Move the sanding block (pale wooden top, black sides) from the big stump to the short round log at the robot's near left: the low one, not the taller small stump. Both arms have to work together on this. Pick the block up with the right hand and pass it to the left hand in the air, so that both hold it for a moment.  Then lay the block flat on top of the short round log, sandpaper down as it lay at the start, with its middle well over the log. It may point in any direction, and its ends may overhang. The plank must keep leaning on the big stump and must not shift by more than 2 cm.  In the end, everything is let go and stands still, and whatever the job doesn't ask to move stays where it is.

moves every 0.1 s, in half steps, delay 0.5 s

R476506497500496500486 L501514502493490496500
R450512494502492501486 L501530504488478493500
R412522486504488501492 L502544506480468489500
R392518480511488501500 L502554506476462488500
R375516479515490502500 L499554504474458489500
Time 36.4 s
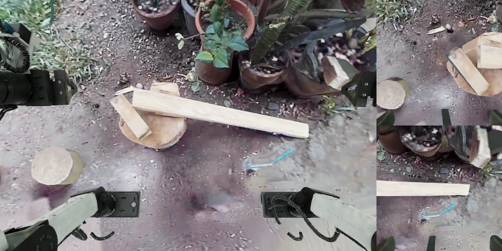C574 R604600301502589546600499498094 L425602302501590544600498501094

R370518484515494502500 L499554502474456489500
R367526489516496504500 L500554500474454489500
R371528494516500504500 L499554496471454488500
R372528498518502505500 L501556496471454488500
R370524503521502506500 L502556493469454488500
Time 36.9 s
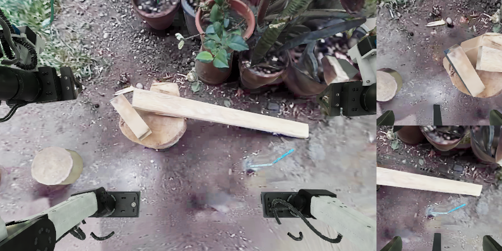C574 R587606298494590544599501513080 L426607304502593536599493514094

R365530509519502507500 L503558489469456488500
R362538512516500506500 L503556489467456489500
R358538513517498508500 L504556486467456489500
R355538512517496509500 L505556488467456489500
R353540510517494509500 L507554488469456486500
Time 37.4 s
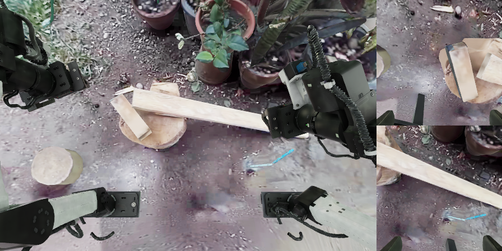C574 R556614291485588545595501531080 L426617306502597523591489540094

R351540511517492509500 L509554487468456484500
R348540514518490511500 L511554486466456485500
R342530516519490513500 L512554486466456483500
R337524519520488517500 L512548484470460484500
R335524520520486519500 L511540482473464485500
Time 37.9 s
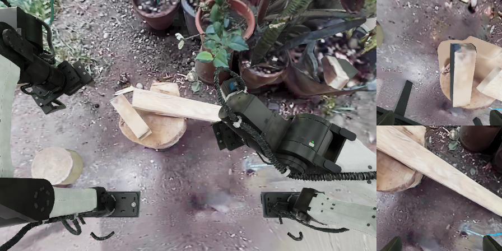C574 R526624288478586546591500542080 L426626309504599510577490563094

R342534522520486517500 L509524481480474487500
R344540523519484513500 L509514481485484490500
R359538525518486511500 L508508479487490491500
R376536526515488510500 L506506479488492493500
R409522523513492509500 L506506479488494493500
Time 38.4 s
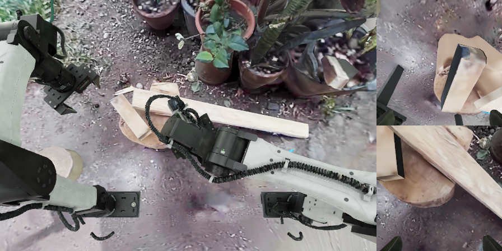C574 R497639287472584546584499553080 L426636310510599497560496580094

R429514521513496509500 L506506479488494493500
R455500516511498507500 L506506479488494493500
R468490512510498505500 L506506479488496493500
R478486511509500503500 L506506479488496493500
R480486510509500503500 L506506479488496493500
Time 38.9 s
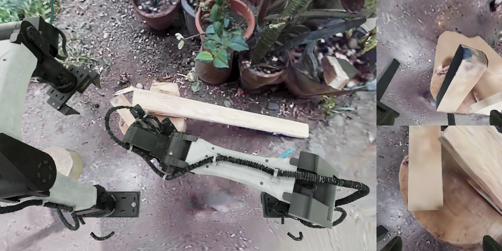C574 R472652289464581546579500561080 L427638310512599495555497584094

R484488509507500502500 L506506479488496493500
R486492508507500502500 L506506479488496493500
R486492508507500502500 L506506479488496493500
R486494508507500502500 L504506480488496495500
R486494508507500502500 L504504480489496497500
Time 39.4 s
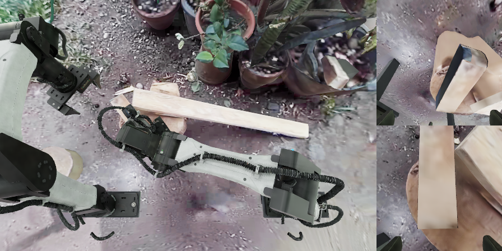C574 R467655290462580547578501562080 L427638310512599495554497584094

R486494508507500502500 L503502482491498498500
R485494506507500502500 L504502484493500498500
R486494508507500502500 L502502487493500498500
R487494506506500500500 L502502487493500498500
R490492507506500500500 L502502487493500498500
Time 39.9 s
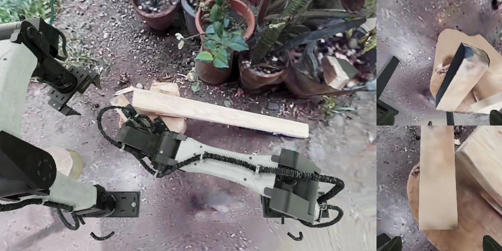C574 R466654290462579547578501562080 L427638310514599494553498585094

R489492505506500500500 L503500489
R493494506506500500500 L503500489
R493494506506500500500 L502500491
R493494506506500500500 L502500491
R493494504506500500500 L500500494
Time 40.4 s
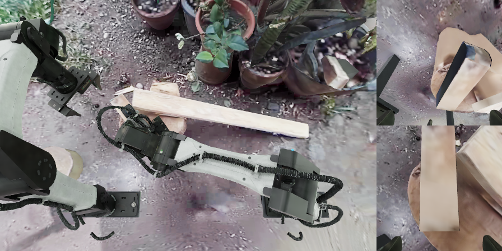C574 R466654291461579547578501562080 L427638309514599493553499585094

R493496504506502500500 L500500494
R493496504 L500500494
R493496504 L502500493
R493496506 L502498493
R493496506 L500500494
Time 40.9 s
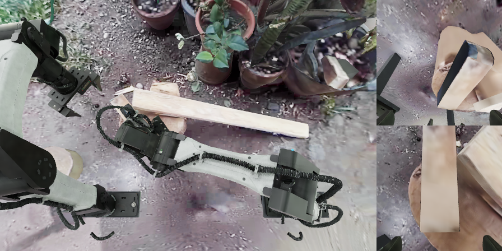C574 R466654291461579547578501563080 L427639309515598491553500585094

R493496506 L500500494
R493496506 L501500496
R493496506 L501500496
R495496504 L501500496
R497496503 L501500496
L501500496
L501500496
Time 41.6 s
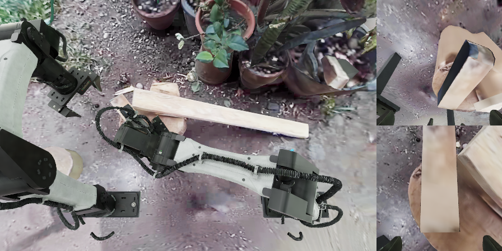C574 R465654291461578548578500563080 L427639308515598491552500585094

hold
hold
hold
hold
hold
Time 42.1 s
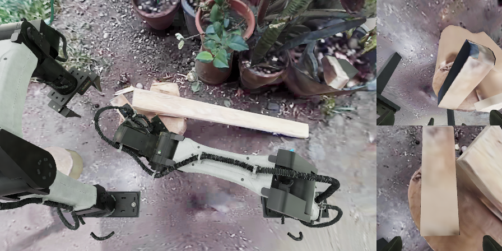C574 R465653291461578550578500562080 L427639308515598491552500585094

R490522509
R480544518500498500500
R484542517
R487546520
R485536521
R482532524
R487532527
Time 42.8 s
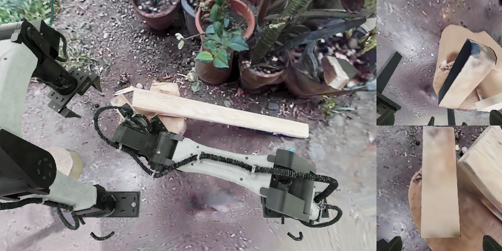C574 R464654292461577550578500562080 L427639308515598490552501585094

R495524525
R496518522
R496514520
R494516516
R496518516
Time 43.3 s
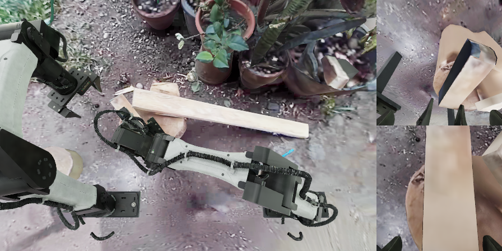C574 R460664293461578550577498563080 L427639308515598490552501585094

R498520515
R499518517
R498514515
R500508515
R501504510
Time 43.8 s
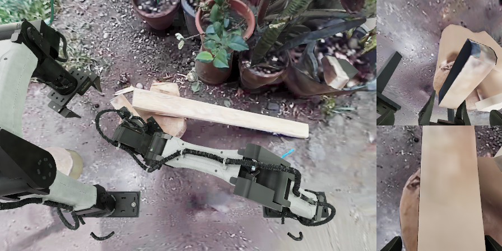C574 R459668296461577551578498563080 L427639308515598490552501585094

R503502510
R503502510
R503502510
R503502510
R503502510
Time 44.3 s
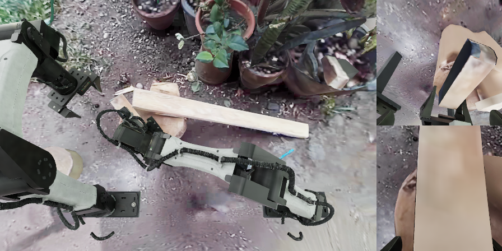C574 R458670297461577551578498563080 L427639308515598490552501585094

R505504509
R505504509
R504504507
R503504503
R500504500496496501500
R500504500496496501500
R502504499496496501500
R502506499494496502500
R504506499494498500500
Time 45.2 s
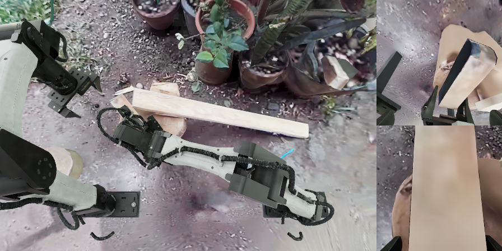C574 R458670298461577551578498562080 L427639308515598490552501585094

R504506499494498500500
R504506501
R504506501
R504506501494498500460
R504506501494498500460
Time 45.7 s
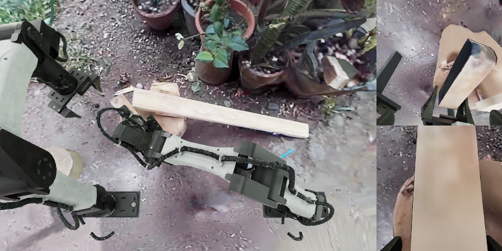C574 R458670298461576551578498563080 L427639308515598490552501585094

R504506501494498500460
R503506497494498500460
R503506497494498500460
R503506497494498500460
R492502494494486500490
R480498489494476500490
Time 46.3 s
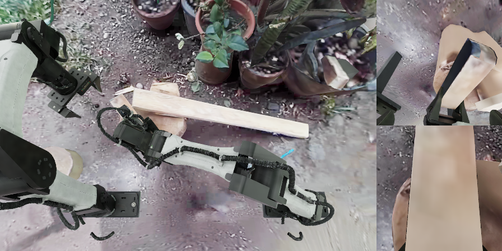C574 R458670298461576551578498563053 L427639308515598490552501585094

R469486486496466499490
R459474481494460502490
R453448476494456502490
R455424476496456501490
R464406484499464502490
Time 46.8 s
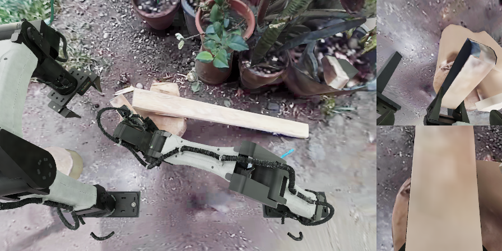C574 R458670298460576551577497564053 L427639308515598490552501585094

R473400487499470504490
R489420491499480502490
R500434494498488501490
R503460497498492501490
R501474498
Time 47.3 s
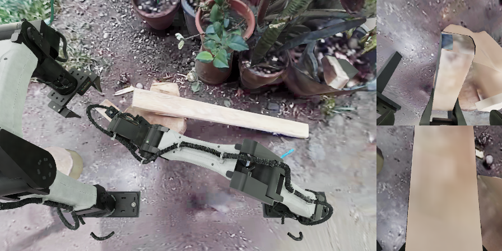C574 R452666296452578540563499578053 L427639308515598490552501585094

R498478501
R496476501
R497476503
R497476503
R497476503
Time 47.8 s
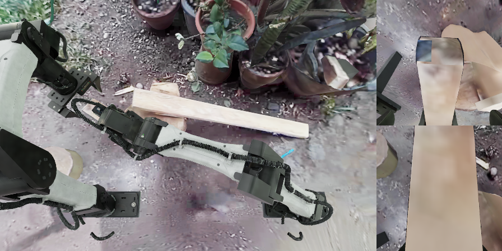C574 R448656294448579533553499585053 L427639308515598490552501585094

R497476503
R497476503
R497476503
R497476503
R496476501
R497476503
R496476501
R496476499
R496476499
R496476501
R496476501 L501524498
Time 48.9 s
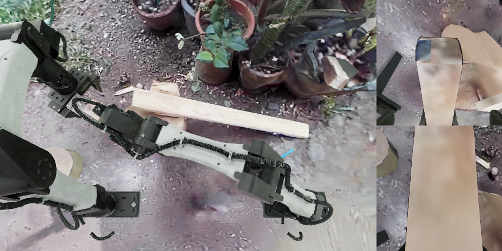C574 R448656294448579533552499585052 L427639308515598490552501585094

R496476499 L505546494499502498500
R496476501 L507572496
R496476501 L509578508508502498500
R496476499 L510566518512502499500
R496476501 L507550525515502500500
R496476501 L505526530515502500500
R496476501 L504512526513502500500
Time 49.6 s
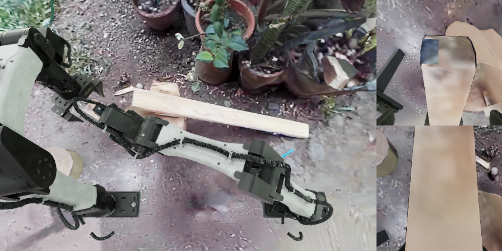C574 R448656294448579533552499585052 L428642305516598486553504585094

R496476499 L504504522511502501500
R496476499 L505502515508502500500
R496476501 L503502512506502500500
R496476501 L505500511506502500500
R496476501 L505500511
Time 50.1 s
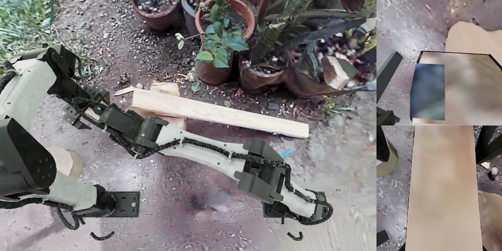C574 R448656294448579533552499585052 L429655303517597485553504585094

R496476501 L505500511
R496476499 L505498511
R496476501 L505498511
R496476501 L505498509
R496476501 L505498509
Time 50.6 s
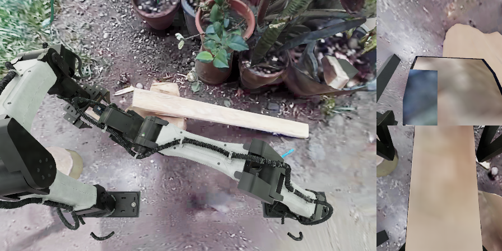C574 R448656294448579532552499585052 L428656304517598487553502585094

R496476501 L505498509
R496476501 L504498507
R496478501 L504498505
R496478501 L506498505
R496478501 L506498505
R496478501 L504498505
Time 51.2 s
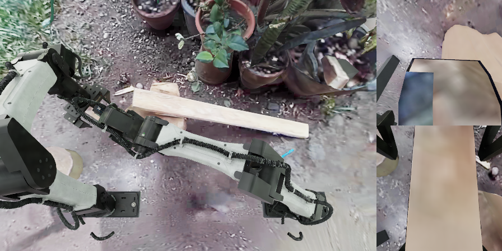C574 R448656294448579532552499586052 L428656305517598488553502585094

R496478501 L504496505
R496478501 L504496505
R496478501 L504496505
R496478501 L504496505
R496480501 L504496505
R496478501 L504496505
R496480501 L503496503
R496478501 L501498504
R496480501 L499498504
R496478501 L499498502
R496478501
R496480501
R496478501 L501496502502500499460
R496478501 L501496502502500499460
R496480501 L499496502502500499460
R496478501 L498496501500500500460
R496480501 L498498501500500500460
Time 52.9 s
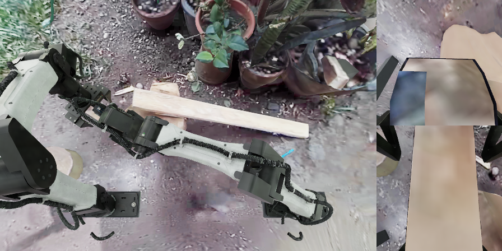C574 R448656294448579532552499586052 L429656305517598488553501585094

R496478501 L498498501500500500460
R496478501 L498498501500500500460
R496480501
R496480501
R496478501
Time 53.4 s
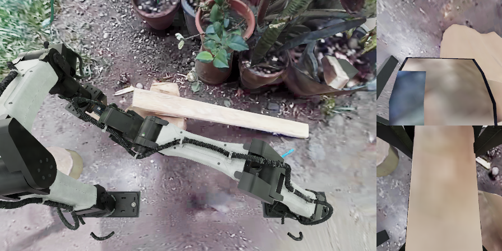C574 R448656294448579532552499586052 L429656306517598488553501585052

R496480501
R496480501
R496480501
R496480501
R498480501
R496480501
R496480501
R496480501
R498480501
R498480501
R498482501
R498484501
R498484501
R498484501
R498484501
R498484501
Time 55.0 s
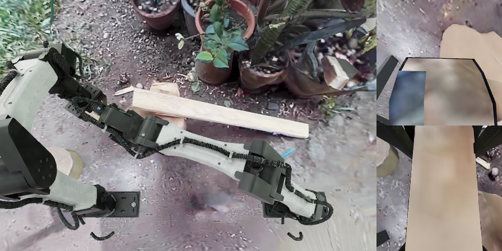C574 R448655294448579532552500586052 L429656306517598488554501584052

R496484501
R496484501
R496486501
R496486501
R496486501
R496486501
R496486501
R496486501501500504536
R494488502501500504536
R496490501501500502530
R503528497498500492500
R511574495492500481500 L501500496
R517598493491500476500 L501500496
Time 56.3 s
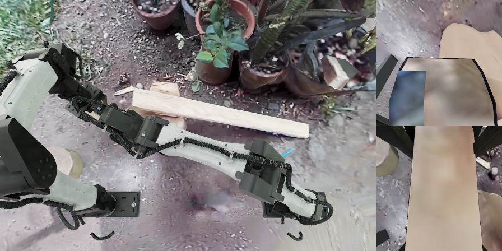C574 R448655294448579532552499586055 L430655306518598488554500584052

R517600493491500476500 L501500496
R529582485491500476500 L475498495
R541566477491500476500 L453496495
R555550469490500474500 L418496485
R562538463490500474500 L393492476
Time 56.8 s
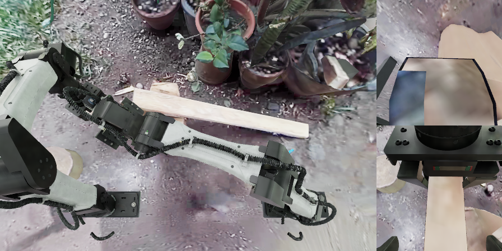C574 R445641296438570536552502586087 L429656306518598489554499584052

R565542458490500472500 L378496453
R570560454486500467500 L373500438499506502490
R567582457484502461500 L373510423497508503490
R561596459484500459500 L377518416496510501490
R546604465484500461500 L382532412496512501490
R536606473485500465500 L385542413496514501490
R527608477486502467500 L386554417499514502490
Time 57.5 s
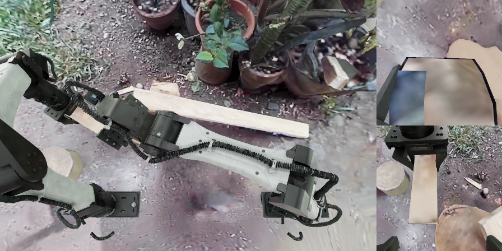C574 R451628293435566537552503586087 L411657303518598492550498587052

R525612478485502465500 L385560423499514502490
R525614478485502465500 L387570429499514504490
R525614478485502465500 L386578438502512506490
R523612479486502467500 L386584454502512508490
R523612479486502467500 L386588467505510511490
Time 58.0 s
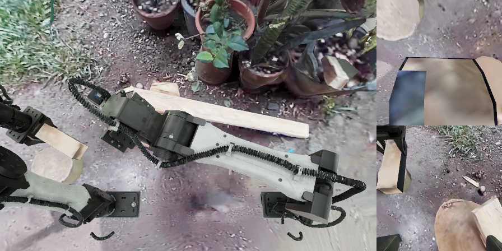C574 R456622291435567537551502586087 L384661287517598492548499587052

R523612479486502467500 L404586485503510512490
R523612479486502467500 L423582494503508510490
R523612479486502467500 L445562504502508508490
R522608481486502469500 L458546506502506508490
R519596488490502472500 L470520503500502506490
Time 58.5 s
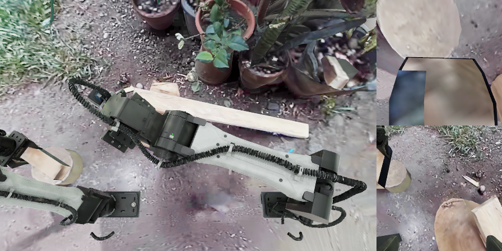C574 R456622291435567537551502586087 L366676274519598491550499587052

R513580496493502477500 L477506501500500506490
R510570499494502479500 L480496497
R509568502494502481500 L486496496
R507566502495502483500 L488496495
R507562502495502483500 L488496495
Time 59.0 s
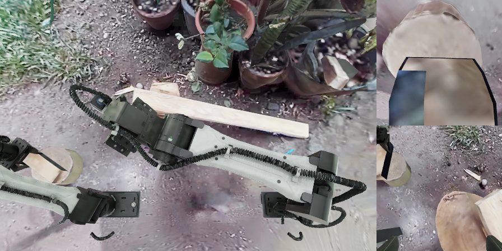C574 R458627288439571535551502586087 L354694272517598491554498584052

R507562502495502483500 L488496495
R505562503495502483500 L488496495
R505562503495502485500 L490496495
R505560503495502485500 L492496494
R505560503495502485500 L493496496
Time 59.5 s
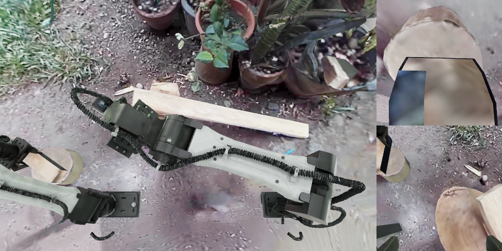C574 R459628288440573534551502586087 L353694273515598492554498584052

R505560503495502485500 L493496496
R505560503495502485500 L493496496
R505560503495502485500 L493496496
R505554503495502485500 L493496496
R507536502497502488500 L493498496
R504512501 L497498497
R503494503
R501490504
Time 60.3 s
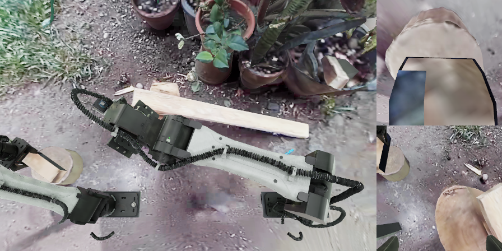C574 R459630288442574533551502586087 L352694272515599492554499584052

R501490504
R501490504
R499490504
R499490504
R499490504
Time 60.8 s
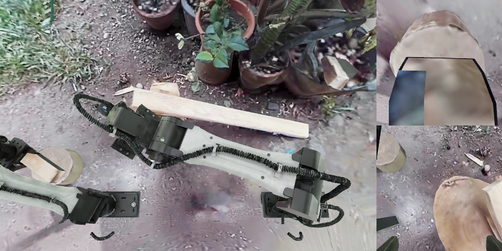C574 R459637288447578532551500586087 L351694272514599492553500585052

R499490504
R499490504
R499490504
R499490504 L489526505
R499490504 L478548511
R499490502 L474554512
R499490502 L480554510
R499490502 L482542510
R499490502 L478536511504500505490
R499490502 L478532511504500505490
R499490502 L482526510504500505490
R499490502 L486522508
R496490501 L487520506
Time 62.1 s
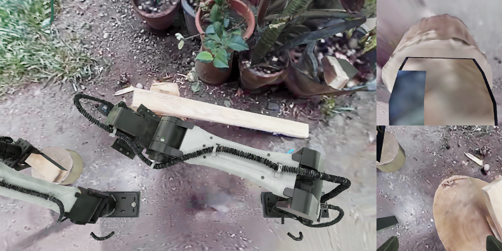C574 R460637288447579532552500586087 L349702273517598490553499585052

R496490501 L488522508
R498490501 L488522508
R498494501 L489522505
R498496501 L489516505
R498494501 L489510505
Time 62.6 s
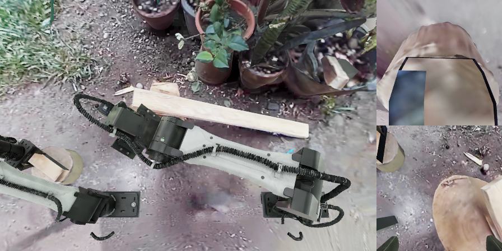C574 R460637288447579532552500585087 L348708274516598490554499584052

R498496501 L489510505
R498494501 L489510505
R498494501 L489510505
R498494501 L490510507
R498494501 L492510507
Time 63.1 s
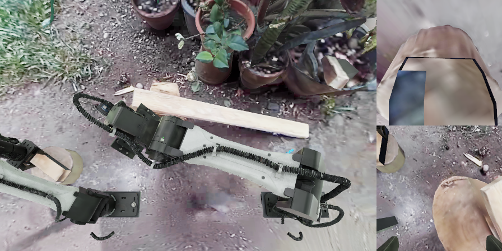C574 R460637288447578532552500585087 L348710274516598491554499584052

R498494501 L492510507
R498496501 L492510507
R498496501 L492510507
R498494501 L492510507
R498496501 L492510507
R498494501 L495508504
R498496501 L495508504
R498496501 L495508504
R498496501 L495508506
R498496501 L495508504
R498496501 L495508504
R498496501 L495508506
R498496501 L495508506
R498496501 L495508506
L495508504
L495508504
L495508506
L495508506
L495508504501500504537
L495508506501500504537
L495506504501500502530
L508492498
L512484497
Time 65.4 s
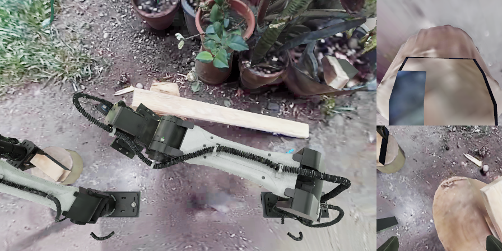C574 R460636288447578532552500585087 L347710274516598490554499584052

L513482496
L513482496498500494500
L515460495498500494500
L515440495498500492500
L517404495496500493500
